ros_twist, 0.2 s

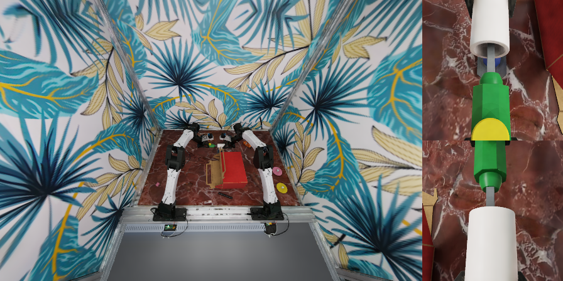R 478 -60 93, -2 70 -71, 100 -2 -5, 33. L 478 70 98, 0 -70 -72, -100 0 0, 26. Camera -105 62 890, 63 -2 -78, -1 -100 2

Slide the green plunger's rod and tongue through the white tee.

right_twist: {linear: {x: 0.000, y: 0.000, z: 0.000}, angular: {x: 0.00, y: 0.00, z: 0.00}}
right_gripper: {position: 0.000}
left_twist: {linear: {x: -0.001, y: -0.031, z: 0.002}, angular: {x: 0.00, y: 0.00, z: 0.00}}
left_gripper: {position: 0.000}
